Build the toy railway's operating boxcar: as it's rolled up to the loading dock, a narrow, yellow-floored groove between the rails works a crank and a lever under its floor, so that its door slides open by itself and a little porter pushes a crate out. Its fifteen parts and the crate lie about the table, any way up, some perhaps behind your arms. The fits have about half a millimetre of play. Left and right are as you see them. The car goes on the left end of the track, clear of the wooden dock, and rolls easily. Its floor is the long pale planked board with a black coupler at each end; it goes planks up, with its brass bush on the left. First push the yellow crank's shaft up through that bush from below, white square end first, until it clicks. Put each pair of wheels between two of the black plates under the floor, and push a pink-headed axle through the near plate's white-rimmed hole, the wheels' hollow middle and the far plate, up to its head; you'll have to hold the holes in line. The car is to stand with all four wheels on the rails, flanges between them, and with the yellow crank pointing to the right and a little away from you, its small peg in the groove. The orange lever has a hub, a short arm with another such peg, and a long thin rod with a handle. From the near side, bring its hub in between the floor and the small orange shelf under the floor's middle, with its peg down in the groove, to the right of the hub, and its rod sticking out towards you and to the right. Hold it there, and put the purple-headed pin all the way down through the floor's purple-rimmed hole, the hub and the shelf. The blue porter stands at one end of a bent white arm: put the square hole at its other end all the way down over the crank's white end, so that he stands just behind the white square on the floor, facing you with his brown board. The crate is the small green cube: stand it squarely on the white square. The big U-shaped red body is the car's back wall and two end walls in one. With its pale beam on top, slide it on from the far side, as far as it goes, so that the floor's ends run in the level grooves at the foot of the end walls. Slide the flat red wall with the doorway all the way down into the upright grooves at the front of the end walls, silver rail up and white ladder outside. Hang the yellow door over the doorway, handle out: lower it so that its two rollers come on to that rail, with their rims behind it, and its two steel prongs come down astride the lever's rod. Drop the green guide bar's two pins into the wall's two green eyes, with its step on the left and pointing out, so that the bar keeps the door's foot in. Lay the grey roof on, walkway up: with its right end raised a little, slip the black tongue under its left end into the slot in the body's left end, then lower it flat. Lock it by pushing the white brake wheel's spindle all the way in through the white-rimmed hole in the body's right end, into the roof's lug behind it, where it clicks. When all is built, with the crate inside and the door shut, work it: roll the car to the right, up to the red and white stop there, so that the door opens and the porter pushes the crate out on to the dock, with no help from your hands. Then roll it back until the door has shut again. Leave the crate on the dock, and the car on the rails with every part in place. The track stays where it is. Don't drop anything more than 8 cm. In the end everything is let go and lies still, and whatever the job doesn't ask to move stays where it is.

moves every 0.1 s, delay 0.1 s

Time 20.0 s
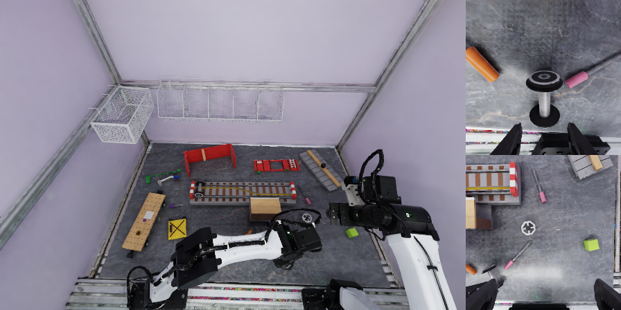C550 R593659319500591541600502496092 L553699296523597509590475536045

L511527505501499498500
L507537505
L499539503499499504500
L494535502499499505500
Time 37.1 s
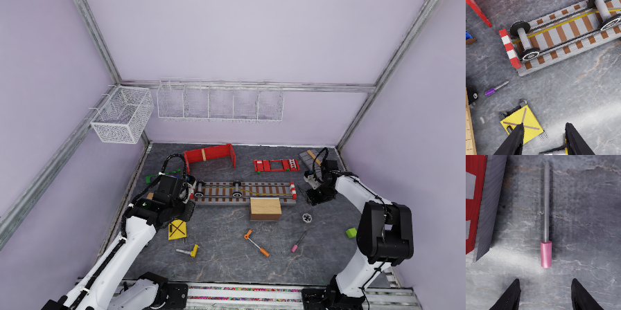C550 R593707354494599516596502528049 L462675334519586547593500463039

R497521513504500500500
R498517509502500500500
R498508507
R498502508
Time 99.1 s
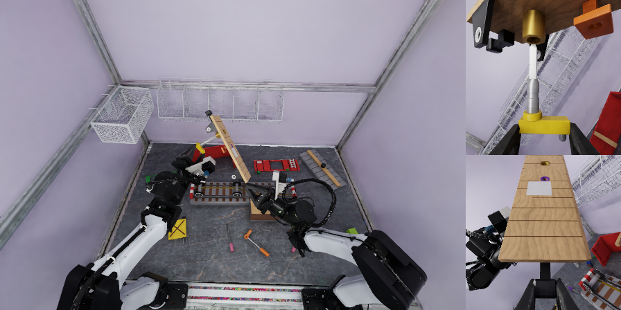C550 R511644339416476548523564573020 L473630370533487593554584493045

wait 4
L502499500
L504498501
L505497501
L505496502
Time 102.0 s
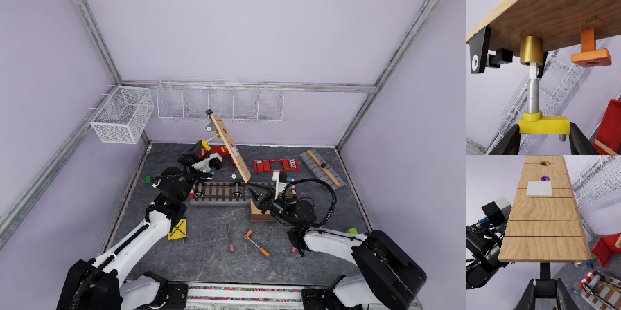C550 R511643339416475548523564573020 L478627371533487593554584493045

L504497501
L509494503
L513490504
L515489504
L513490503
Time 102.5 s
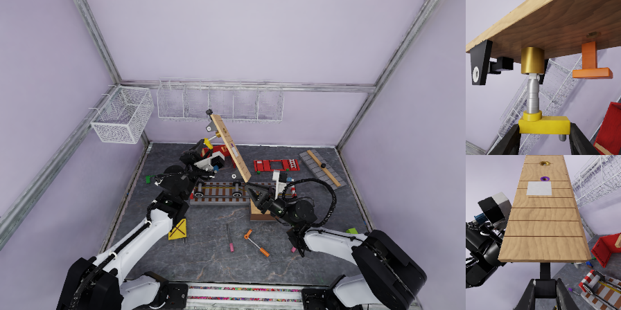C550 R511643339416475548523564573020 L481624371534487593554584493045

L512492503
L508494502
L504497502
L501499501
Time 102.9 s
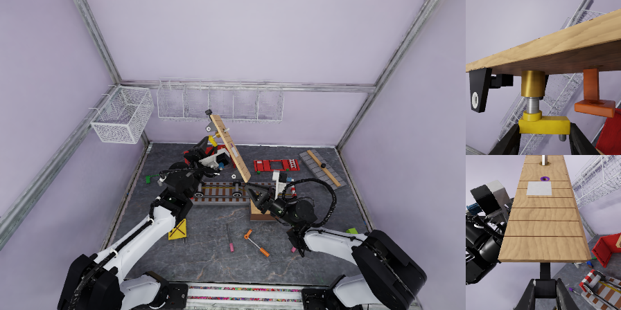C550 R511643339416475548523564573020 L484622372534487593553584493045

L501499501
hold
L501499501
hold
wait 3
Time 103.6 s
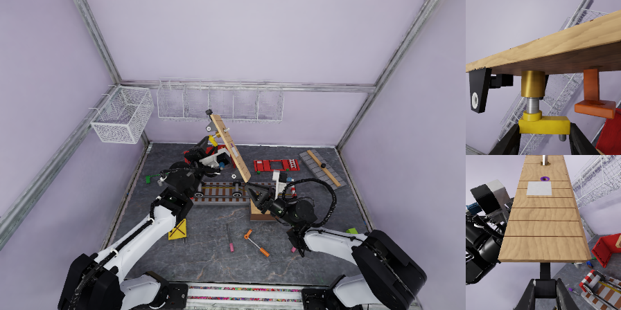C550 R511643339416475548523564573020 L484622372533487593553584493045

R496510496497497497490 L505494498502502500490
R491518492495494495490 L510488496503504499490
R487527488493491492490 L515482494505505499490
R484536485490489490490 L518478493506507498490
R481544481488487487490 L520474491508508498490
R479552478486485485490 L521471490509509498490
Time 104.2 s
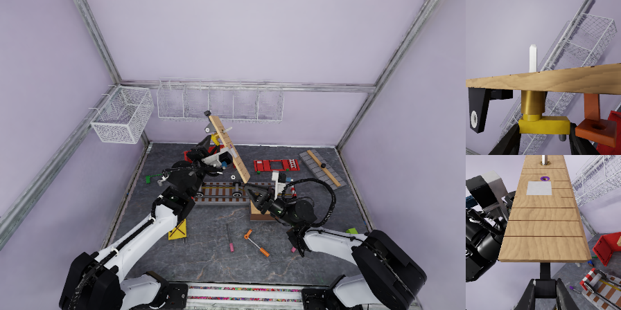C550 R511643338415476547522564573020 L486621372534487593554584493045

R479552478486485485490 L520472489509509498490
R479551478486485486490 L518473488509509498490
R480551478486485486490 L515474488509508497490
R481550479487485486490 L515474488508508497490
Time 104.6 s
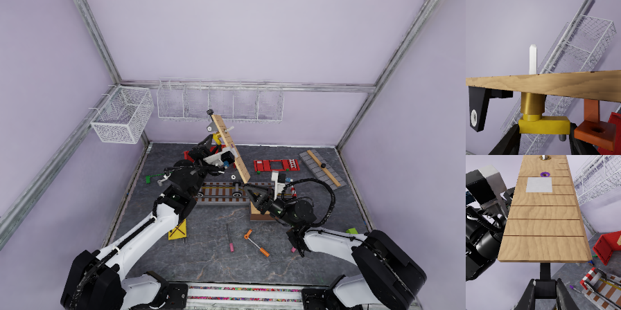C550 R510644338415476547522564573020 L488620372535487593552585493045

R487536487490490490490 L509480492506506497490
R494522494494495494490 L503487496504503497490
R501508500498499498490 L498494499501500497490
R507494506501504502490 L493501502499498498490
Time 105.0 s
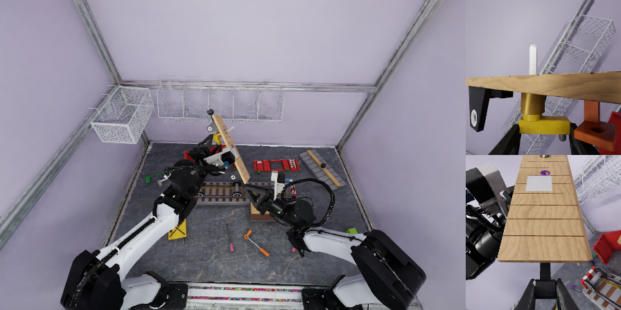C550 R510644338415476547522564573020 L488620372535487593552585493045

R507495505501503502490 L493500502499498498490
R506495505501503501490 L494500502499498498490
R506495505501503501490 L494500502
R505495504501503501490 L494500502
R505495504501503501490 L495500502
R505495504501503501490 L495500502
R505495503 L495500501
R504495502 L497500501
R504496502 L497500501
R504495502 L497500500
R503496502 L497500500
R503496502 L497500500
R503496502 L497500500
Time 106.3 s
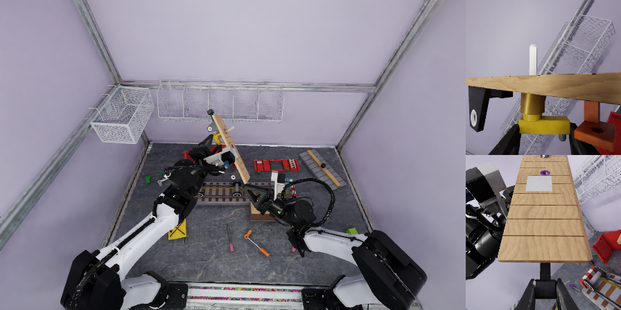C550 R510644338415477547522564573020 L488620372535487593552585492045

R503496502 L497500500
R503496502 L497499500
R503496502 L497500500
R502497502 L498499500
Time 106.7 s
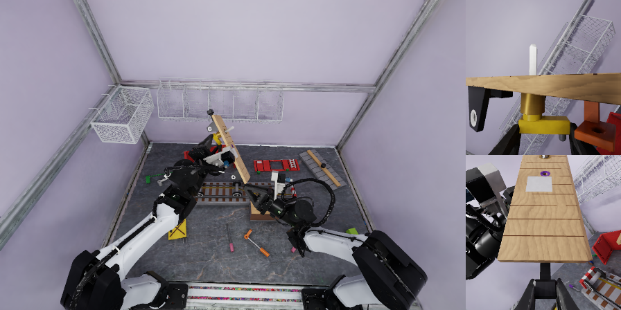C550 R510644338415477547523564573020 L488620372535487593553584492045

R502497501 L498500500
R502497501 L498500500
R502497501 L498500500
R502497501
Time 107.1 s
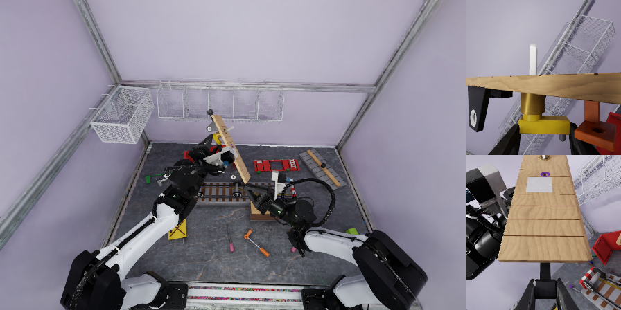C550 R510644338415477547523564573020 L488620372535487593554584492045

R501498501
R501498501
R501498501
R501498501
R495509495497497498490 L504495497503502500490
R489520490495493494490 L510489495504504500490
R485531485492490491490 L514485493507506500490
R480541480489486489490 L518480490509508500490
R477550475486483486490 L522475488511510500490
R475560472483481483490 L524471485512511500490
R476560473483481483490 L522472487512510500490
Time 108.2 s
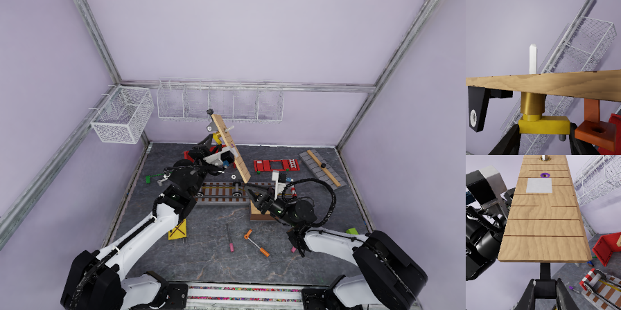C550 R511643338415476547523564574020 L488619372535486593553584493045

R476560473483482483490 L521473487511510499490
R476560473483482483490 L521473487511510499490
R476560473483482483490 L521473487511510499490
R483545482487487487490 L515481492508507499490
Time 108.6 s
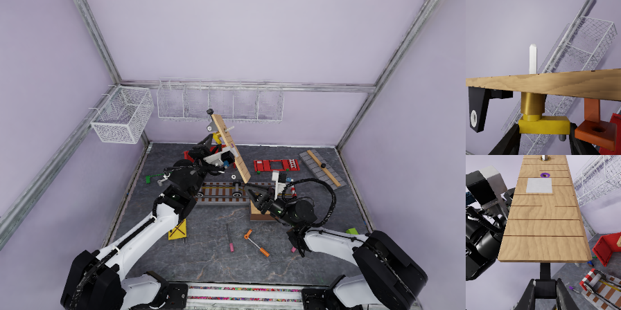C550 R511643338415476547523564574020 L488619372535486593552585493045

R489530491492492492490 L508488496505504500490
R497515498496497496490 L502496500503501500490
R504500505499502500490 L496503504500498500490
R503501504 L497504503
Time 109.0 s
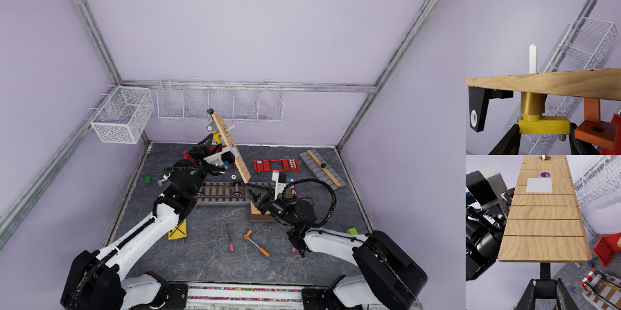C550 R511643338415475547522563574020 L488619372535485592552585494045

R501502502 L499505503
R501503502 L499505503
R501503502 L499505503
R501502502 L499505503
R501503502 L499505503
R501503502 L499505503
R500503502 L499505502
R500502501 L499504502
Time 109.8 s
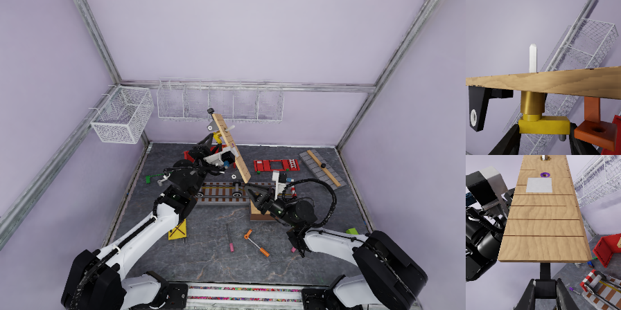C550 R511643338415475547523563574020 L488619372535484592552585494045

R500502501 L499504501
R500502501 L499504501
R500503501 L498504501
R500502501 L498503501
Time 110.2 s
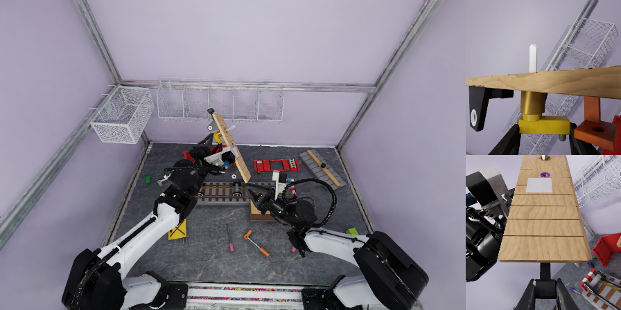C550 R511643338416475548523564574020 L488619373535484592552585494045

R500502501 L499503500
L499502500
L499502500
hold
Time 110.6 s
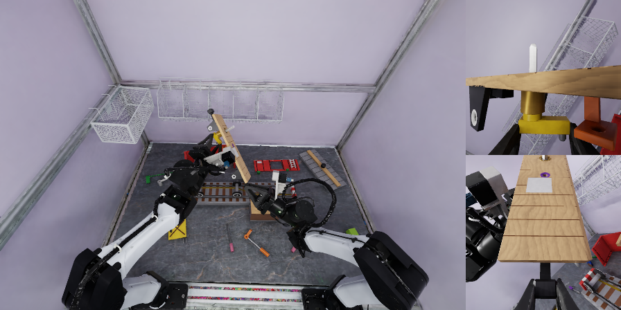C550 R511643338415476548523564573020 L488620373535485593552585494045

hold
hold
L500500500500500500514
L500500500500500500510
L500500500500500500509
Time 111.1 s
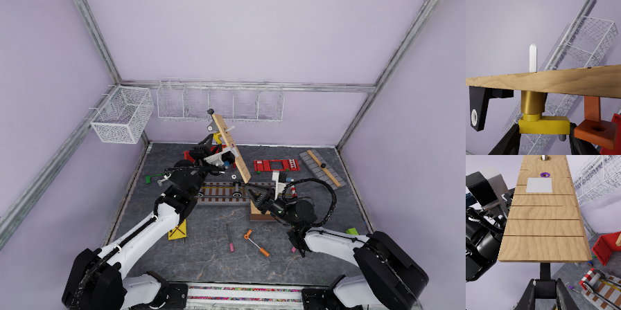C550 R511643338415476548523564573020 L488619373534485593552585495051

R499499499 L502502500
R499499499 L502502500
R499499498 L502501500
R499499498 L502501500
R499499499 L502501500
R499499499 L502501500
L502501500
L502501500
L502501500
L502501500
L502501500
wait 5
L499502493
L497503486
R497519504497500490490 L495508479498500501500
R495538509492499479490 L493510473497500501500
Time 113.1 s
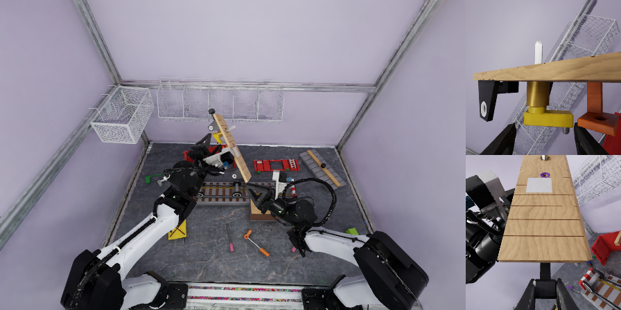C550 R511644339416477548524565572020 L487620371534485593552585495055

R498546512495498468490 L489510464495499499500
R502543513500496462490 L485511456493498496500
R506533511508492461490 L488526456488497482510
R507527508512487461490 L492542461483495469510
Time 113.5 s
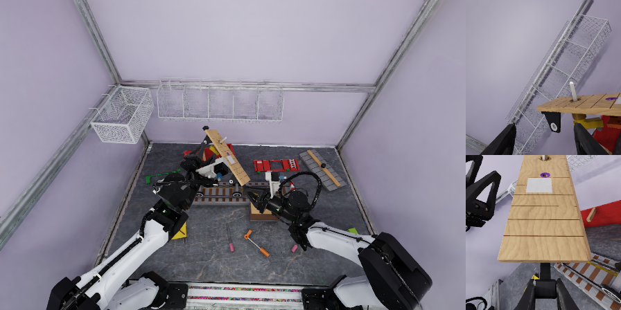C550 R512659344414506550544560567020 L482621360533486593555583493057

R507527504513480463490 L499569475477493461514
R507530501511475464490 L500586484474491457508
R507533502509470467490 L497589487476487455511
R506538501506467470490 L495583487481484453507
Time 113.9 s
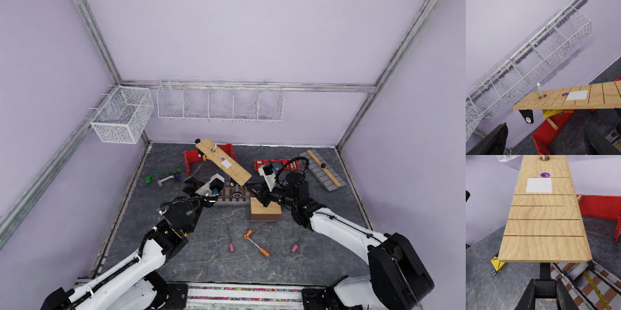C550 R515666350416533542552532579020 L483642350527500596578559478073

R507540500503465476490 L494575485487482451511
R507537499501463481490 L492569484491480451508
R503531504502462489490 L492568484493480457508
R500525509503463495490 L492568486494480463500
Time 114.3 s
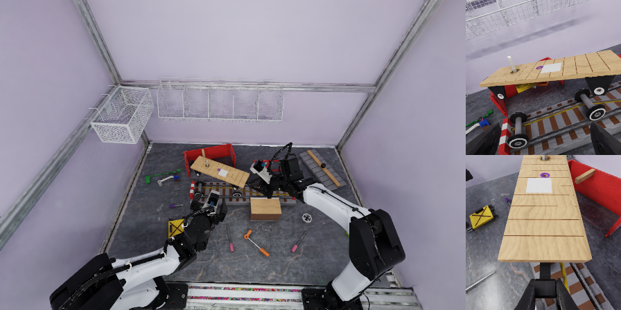C550 R519678359420555524536511593020 L484673345515516598596522482086

R497519510505467502490 L494557491496484475500
R495515510506472506490 L495546495498488484500
R495511495500479508490 L496524498501492490500
R495507484494485509490 L498514499502494494500
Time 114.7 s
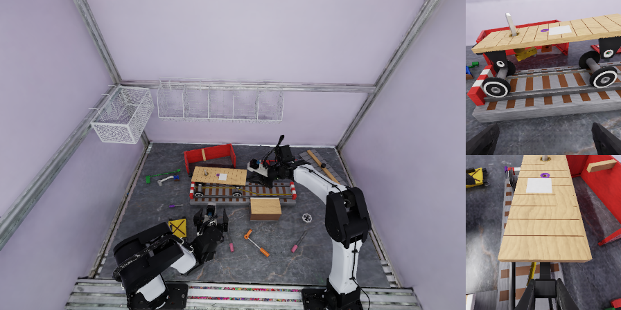C550 R521688371422561512511496599020 L483697342505526597600505494089

R495501476490489508490 L499502499503496496500
R495500476487492507490 L500498499502498497500
R496500477486494507490 L500496498
R496500478486495507490 L500497498
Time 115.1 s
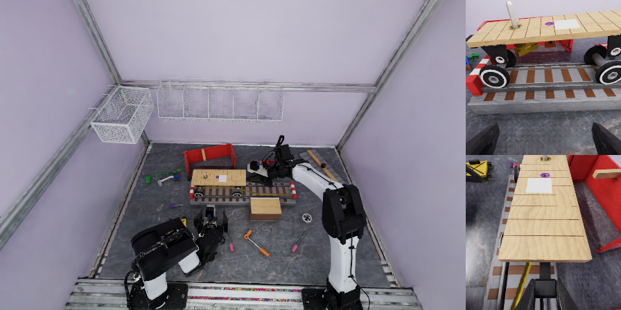C550 R521689372420560509504490599020 L482699342503525597600501497089

R496500478485495507490 L500497498
R496500478485496507490 L500497498
R496500480486496507490 L499498498
R497497483488497506490 L499498499
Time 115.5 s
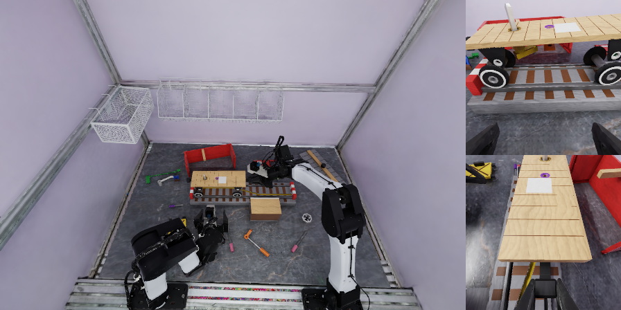C550 R520690370420559506503493600020 L482699342503525597600500497089

R497496486490497506490 L499498499
R497494490493498505490
R497493493496498505490
R496492495498498504490
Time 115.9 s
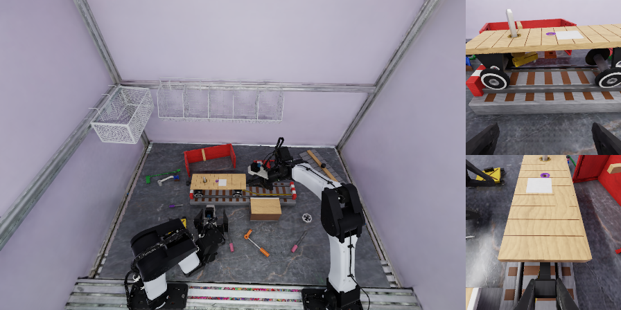C550 R520691367418558501502501600020 L482698342502524597600500498089

R496493497499498503490 L499502499
R497495499 L499502499
R498497501 L499502499
L499502499
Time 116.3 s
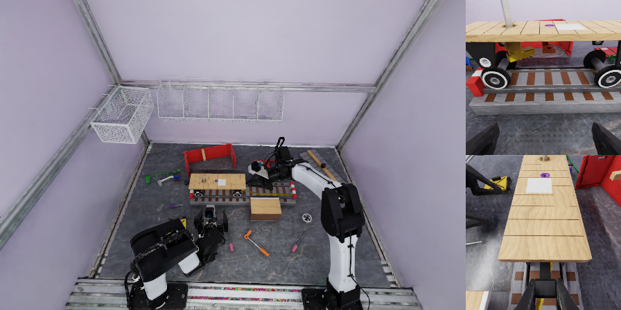C550 R519688366416554498500504600020 L482698342502524597600500498089

R500502502
R501502502
R501502502
R501502502
R501502502
R501502502
R501502502
R501502502
R501502502
R500505500
R498509498
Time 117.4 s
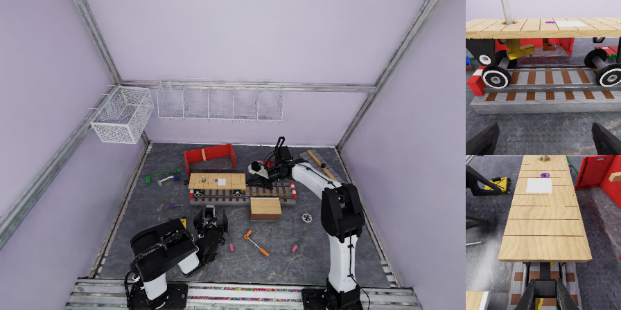C550 R519688366416554498500503600020 L482698342502524597600500498089

R498509498
R500509497
R500508496
R500508495
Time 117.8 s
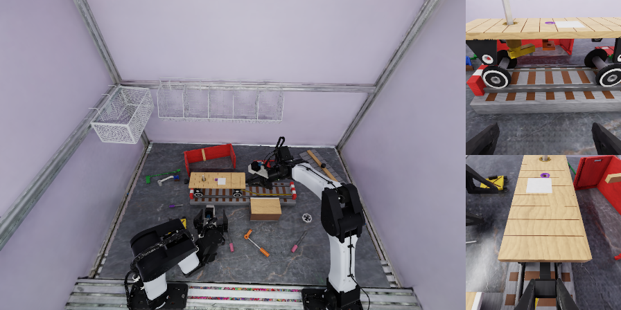C550 R519689367416554500500500600020 L482698342502524597600500498089

R501508494
R501508494
R501507495
R500503497
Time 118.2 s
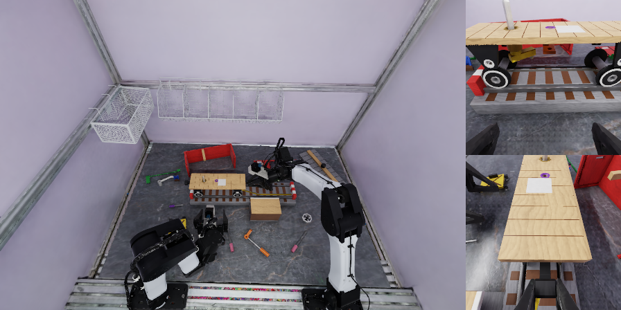C550 R520690366416555500501501600020 L482698342502524597600500498089

R499501498
hold
hold
hold
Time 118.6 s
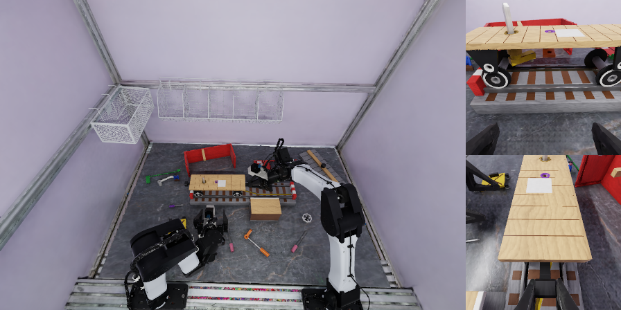C550 R519691366416555499500502600020 L482698342502524597600500498089

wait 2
R501501502
R501503503501500501490
R501505503
R502507503
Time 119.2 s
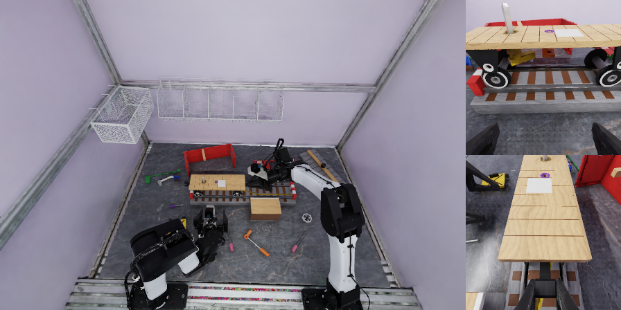C550 R519691366416555499501502600020 L482698342502524597600500498089

R502509501
R502510500
R501507500
R501504501
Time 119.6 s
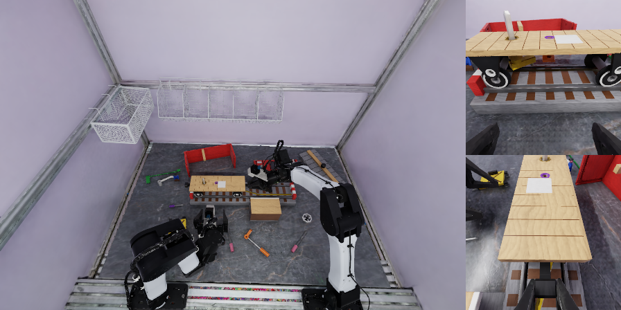C550 R519693366416555499501502600020 L482698342502524597600500498089

R501501502
hold
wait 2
R500504502
R499506502
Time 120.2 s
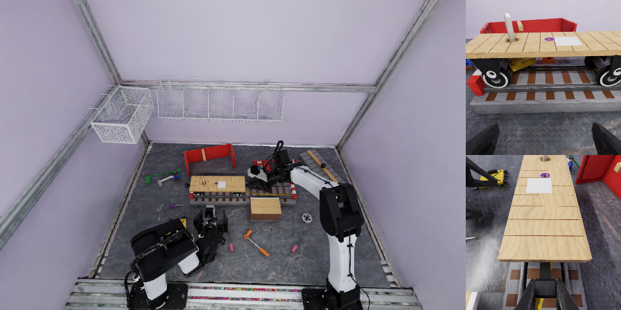C550 R519694366416555499501502600020 L482698342502524597600500498089

R499507502
R500506501500500501490
R500502500
hold
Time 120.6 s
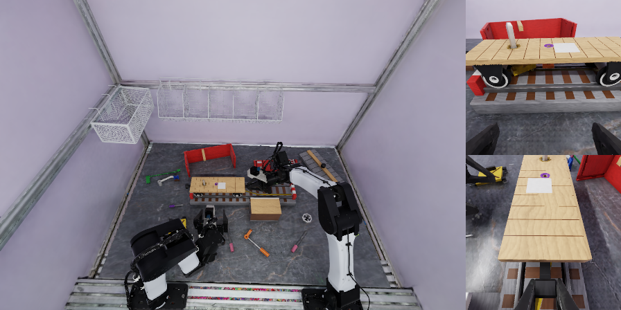C550 R519696366417555499501503600020 L482699342502524597600500498089

hold
hold
hold
R500502500
R500506500
